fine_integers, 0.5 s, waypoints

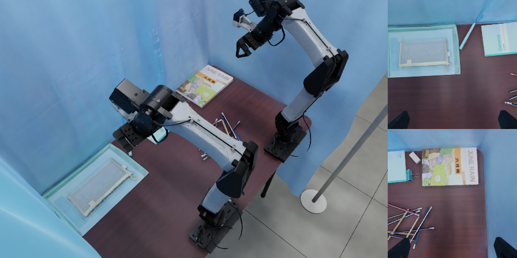R 271 -278 313, 46 0 -89, -3 -100 -1, 95. L 280 273 320, 49 1 -87, -2 -100 -3, 95. Camera -185 528 1005, 41 -44 -80, -75 -66 -1
27117,-27763,31269,-30455,461,-7502,9460,27971,27301,32046,-30200,458,-7880,9460

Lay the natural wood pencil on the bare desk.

23555,-22308,24475,-31068,2675,-5821,5303,26993,29073,32387,-30742,189,-7871,9460
